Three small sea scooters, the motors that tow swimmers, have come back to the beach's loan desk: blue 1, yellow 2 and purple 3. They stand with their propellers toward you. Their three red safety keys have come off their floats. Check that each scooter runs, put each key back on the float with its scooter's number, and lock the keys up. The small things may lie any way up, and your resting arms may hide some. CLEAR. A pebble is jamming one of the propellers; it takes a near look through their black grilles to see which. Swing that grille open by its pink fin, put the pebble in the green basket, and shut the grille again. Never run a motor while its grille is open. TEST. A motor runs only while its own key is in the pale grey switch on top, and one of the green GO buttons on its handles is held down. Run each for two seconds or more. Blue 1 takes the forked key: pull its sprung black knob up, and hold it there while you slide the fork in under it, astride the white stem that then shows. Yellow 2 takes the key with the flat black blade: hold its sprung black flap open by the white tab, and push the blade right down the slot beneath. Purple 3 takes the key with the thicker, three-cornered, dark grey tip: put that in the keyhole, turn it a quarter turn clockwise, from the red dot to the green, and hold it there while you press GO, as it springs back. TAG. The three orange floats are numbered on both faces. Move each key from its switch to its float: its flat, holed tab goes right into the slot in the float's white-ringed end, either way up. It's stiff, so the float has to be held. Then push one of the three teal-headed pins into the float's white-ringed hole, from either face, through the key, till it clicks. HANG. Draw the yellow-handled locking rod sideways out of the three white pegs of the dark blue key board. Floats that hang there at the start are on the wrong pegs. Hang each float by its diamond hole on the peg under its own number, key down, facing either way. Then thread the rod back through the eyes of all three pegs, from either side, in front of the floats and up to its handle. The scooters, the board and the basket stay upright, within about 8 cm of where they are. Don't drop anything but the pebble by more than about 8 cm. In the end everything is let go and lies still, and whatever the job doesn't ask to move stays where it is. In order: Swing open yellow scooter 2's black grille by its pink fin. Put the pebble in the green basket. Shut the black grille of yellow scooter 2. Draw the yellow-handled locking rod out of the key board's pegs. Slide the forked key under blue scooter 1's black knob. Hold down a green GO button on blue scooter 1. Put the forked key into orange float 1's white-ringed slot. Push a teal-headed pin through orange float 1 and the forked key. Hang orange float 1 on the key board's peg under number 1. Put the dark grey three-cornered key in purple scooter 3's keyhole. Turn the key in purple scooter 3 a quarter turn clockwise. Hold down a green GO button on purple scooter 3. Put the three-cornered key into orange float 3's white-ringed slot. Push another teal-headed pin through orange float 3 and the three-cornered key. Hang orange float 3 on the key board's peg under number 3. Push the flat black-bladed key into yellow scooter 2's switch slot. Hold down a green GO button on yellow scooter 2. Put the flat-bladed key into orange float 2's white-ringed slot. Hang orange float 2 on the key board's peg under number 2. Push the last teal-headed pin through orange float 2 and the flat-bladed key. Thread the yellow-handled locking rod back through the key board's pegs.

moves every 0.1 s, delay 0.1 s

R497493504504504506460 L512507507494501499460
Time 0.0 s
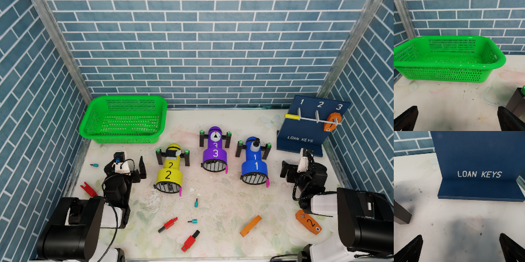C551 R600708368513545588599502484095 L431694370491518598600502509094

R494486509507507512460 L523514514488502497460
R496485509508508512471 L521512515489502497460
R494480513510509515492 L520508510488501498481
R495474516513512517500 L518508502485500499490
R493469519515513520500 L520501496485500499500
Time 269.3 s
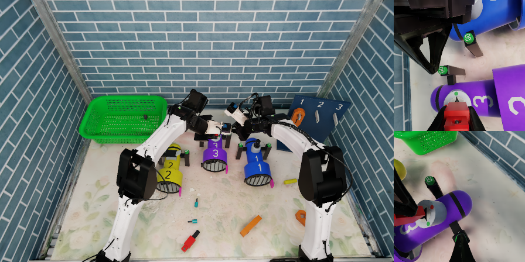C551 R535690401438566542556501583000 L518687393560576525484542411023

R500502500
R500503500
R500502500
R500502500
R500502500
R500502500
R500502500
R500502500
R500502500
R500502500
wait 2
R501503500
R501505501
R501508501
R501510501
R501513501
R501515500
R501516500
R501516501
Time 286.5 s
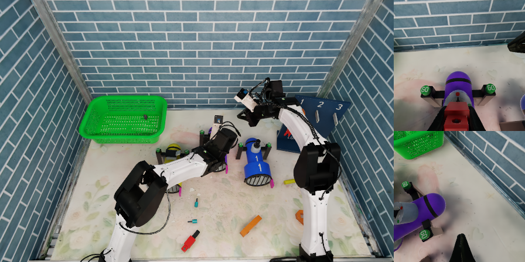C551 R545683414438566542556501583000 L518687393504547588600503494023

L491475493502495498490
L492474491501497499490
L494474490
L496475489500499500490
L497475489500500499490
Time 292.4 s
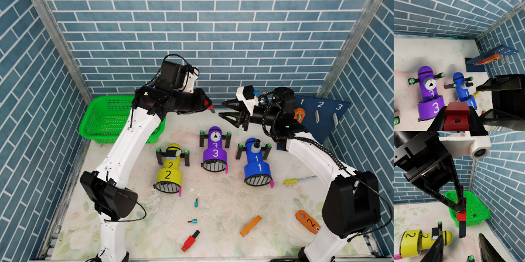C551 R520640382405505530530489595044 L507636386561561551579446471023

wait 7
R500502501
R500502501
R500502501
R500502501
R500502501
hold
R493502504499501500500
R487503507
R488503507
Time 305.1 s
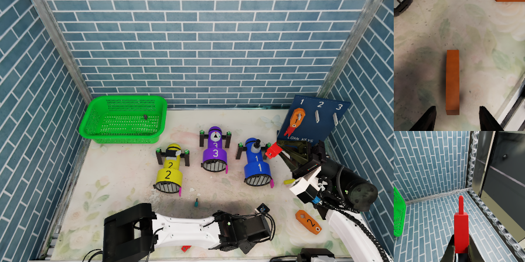C551 R548615330411464527536407498013 L540708304539586533563501422050

R501506507496501501490 L495506500501499504500
R501505506496501501490 L496505500500499503500
R501503505 L496502500
R501501503 L497500500
R501499502 L498500500
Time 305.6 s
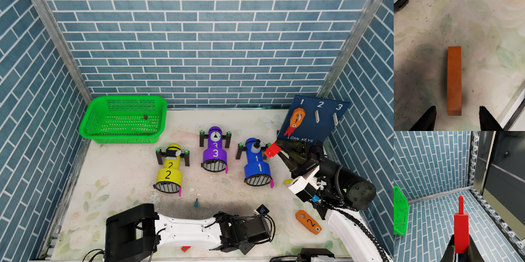C551 R548617331411465528536407501013 L539710305537587534563504423050

hold
hold
hold
L501498500
L501498500
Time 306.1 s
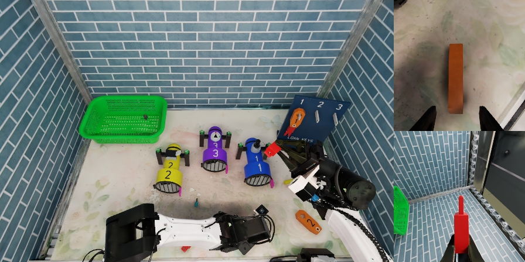C551 R548617331411465529537407501013 L539710304535587534563504423050

L501498500
L501498500
L501498500
L501498501
L501498500
L501498500
L501498500
L501498500
L501498500
L501498500
L504503504
L506508508
L506508507
L508511507
L508512508
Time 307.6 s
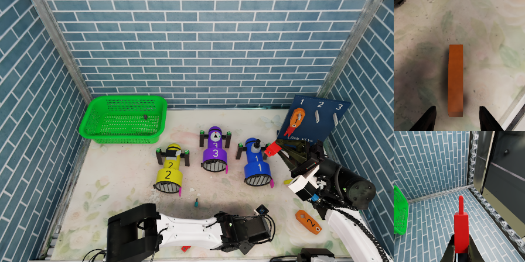C551 R548617332411465529537407501013 L539712305535587534564504423050

L510512508499501498500
L508509506
L509508505
L509508504
L509511504
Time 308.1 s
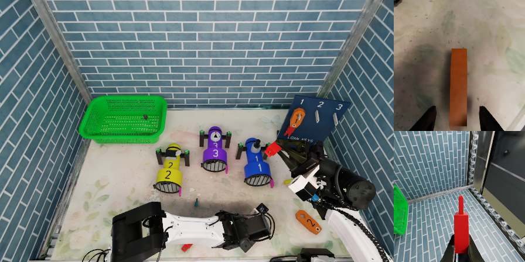C551 R548617332411465529537407501013 L540714307536587534564504424050

L508513505
L508510504
L507506503
L506503502
L506503502
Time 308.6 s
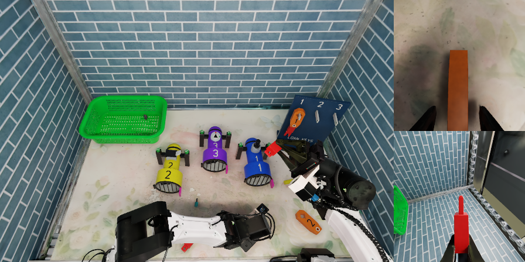C551 R548617332411465529537407501013 L541717308535587534564504424050

L506503502
L505503502
L504503501
L502503501
hold
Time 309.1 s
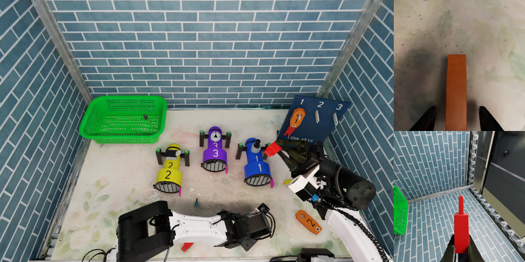C551 R548617332411465529537407501013 L543717308537587533564503423050

hold
hold
hold
R498502501503500498490 L500499500500500501460
R496504502506501497490 L499500500500500501460
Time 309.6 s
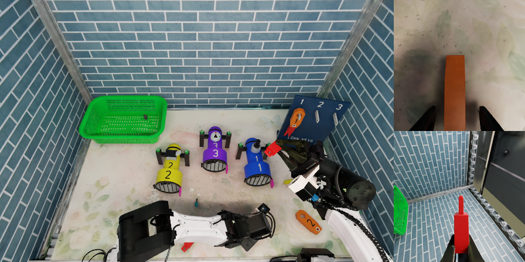C551 R548617332411465529537407501013 L543718308537587533563502423041

R495506503509502495490 L499500500500500501468
R495507503511502494490 L497502499500500501483
R495508503511502494490 L497502499500500501484
R493508502511502494490 L497502499500500501484
R493508500512501493490 L497495499
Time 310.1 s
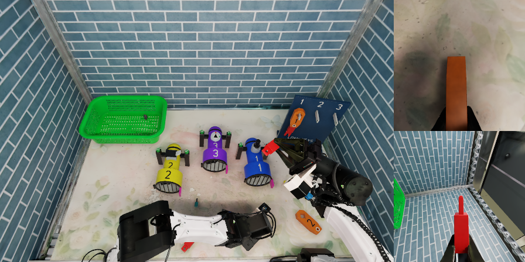C551 R548619334411466530532406490013 L544717308538587533563502423017

R492509500513501493490 L497489499
R493510502512501493490 L497476501498499500490
R492510501512501493490 L498464502497499498490
R492509499513500493490 L498453506492498492490
R492510499513500493490 L498445509487498487490
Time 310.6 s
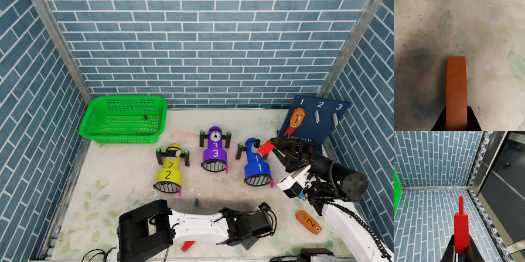C551 R547621336410468529527406478013 L542715309535589531563502423017

R492511500512500493490 L496441511483498482490
R492510498513500493490 L497440509481498480490
R493507496510500494490 L499454501485500484490
R493508497509500494490 L498455497485502484490
R493509498509499494490 L497453496484502483490
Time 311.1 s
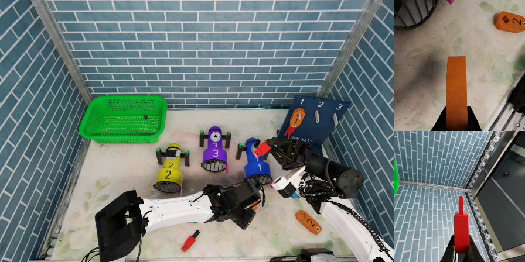C551 R545623337409470528520408466013 L540699316548586518566478428017

R494509498508499495490 L497454497486502484490
R493509498508499495490 L494447500487501482490
R493508497508499495490 L493444497487503481490
R493508496508498495490 L493447496488503482490
R493509497507499495490 L490444495488504481490
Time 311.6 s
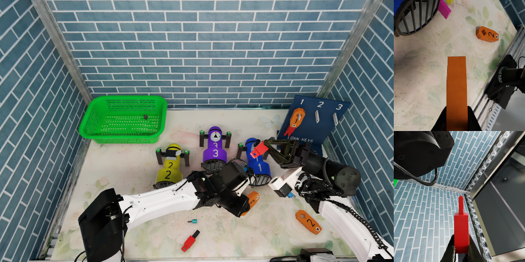C551 R544624338408471527516411458013 L537687318561579504561456434017

R493509497506499496490 L488443493489504481490
R492508496506499496490 L486442492489505480490
R493508495505499497490 L484441491490505480490
R493508495503499497490 L482443489490506480490
R493508495503499497490 L480445487490507481490
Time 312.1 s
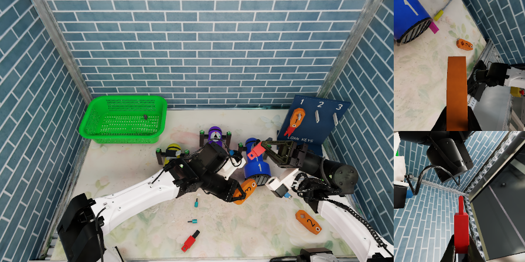C551 R543625338407473525512413452013 L531670321576565495550437441017

R494507495502499498490 L485458486492507485490
R494506494 L484459484493507486490
R494506493 L481457482493508485490
R493506493 L477452483493508484490
R494505494 L479456484495507485490
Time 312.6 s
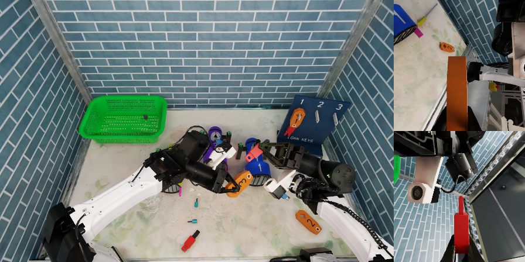C551 R541627337407474524511414450013 L525656321585552487537425446017

R495505495 L482461481495508486490
R496504496 L484467480496508488490
R496504495 L485470482496507489490
R496504495 L485473483497506490490
R496504495 L487477483498506492490
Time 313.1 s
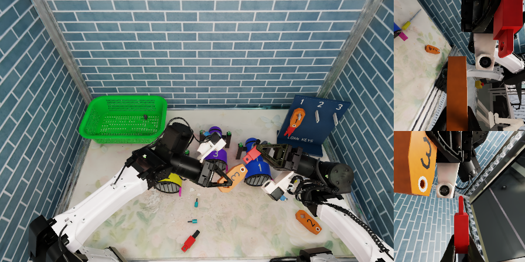C551 R540627336407474524511414451013 L519646319590539482525418448017

R497504495 L489480485498506493490
R497504496 L490483486499505494490
R497503495 L491482487499505493490
R497503495 L490481487500504493490
R497503495 L490480486500504493490
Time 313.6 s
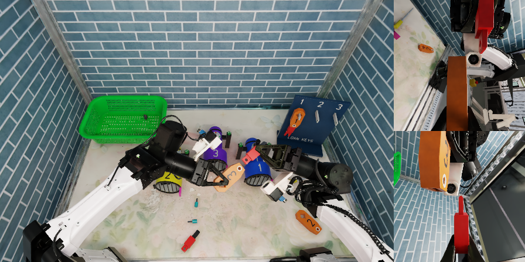C551 R539628336407474525511414451013 L516642318591535479520416450017

R498503496 L492483487500504494490
R499502498 L494487488500504495490
L495490490500503496490
L496491491500503496490
L496491491501503496490
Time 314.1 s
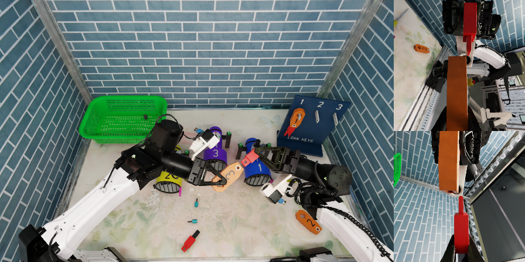C551 R539628335406474524511414451013 L515640317592532477518415450017

L496491491501503496490
L497491492501502497490
L498493495501502497490
L500496498
hold
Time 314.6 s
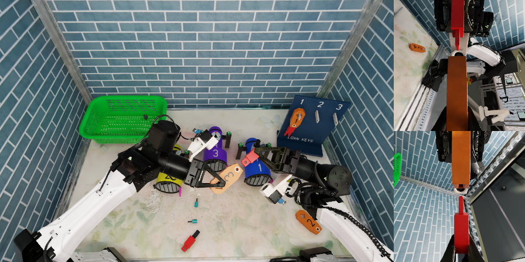C551 R539628335406474524511414450013 L513637315592529475514415450017

hold
L500501502
L500502502
L500502501
L501502501
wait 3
R498499499501499500490
R496499498500498500490
R494500498500497500490
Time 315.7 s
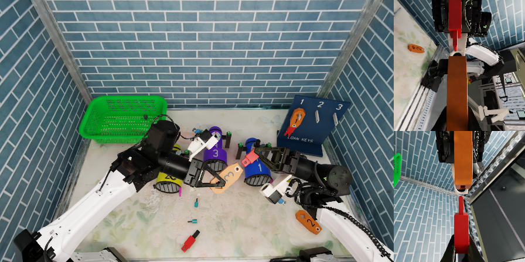C551 R538628335406474524511414451013 L513637315592529475513415450017

R494499498
R496499500
R498499502
R500499503
R500499503
